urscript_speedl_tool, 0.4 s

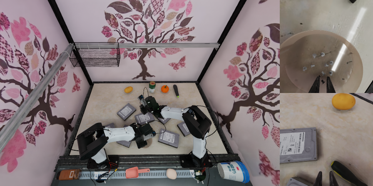R 10 792 518, -53 62 58, 73 -1 68, 13. L 18 864 253, 20 98 6, 36 -1 -93, 13. Camera 880, 0 77 64, 100 0 0

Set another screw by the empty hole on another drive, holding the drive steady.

speedl(in_tool([0.000, 0.000, 0.000, 0.00, 0.00, 0.00]), a=5) # right
rq_move(221) # right
speedl(in_tool([0.006, -0.001, -0.008, 0.01, 0.03, 0.00]), a=5) # left
rq_move(255) # left
